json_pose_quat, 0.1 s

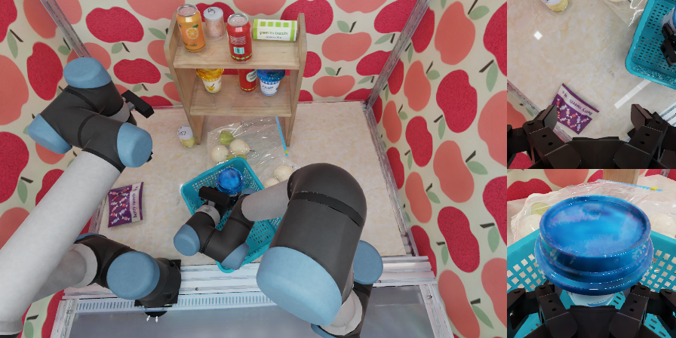R 281 54 87, 74 -36 -56, -44 -90 0, 67. L 334 305 300, -2 2 -100, -67 -74 -1, 85. Camera -104 -21 967, 47 -1 -88, -6 -100 -1
{"right": {"position": [0.281, 0.054, 0.087], "rotation": [0.106, 0.862, -0.197, 0.455], "gripper": 0.067}, "left": {"position": [0.334, 0.305, 0.300], "rotation": [0.007, -0.933, 0.361, 0.012], "gripper": 0.085}}

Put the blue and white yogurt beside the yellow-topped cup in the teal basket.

{"right": {"position": [0.290, 0.049, 0.067], "rotation": [0.105, 0.862, -0.198, 0.454]}}
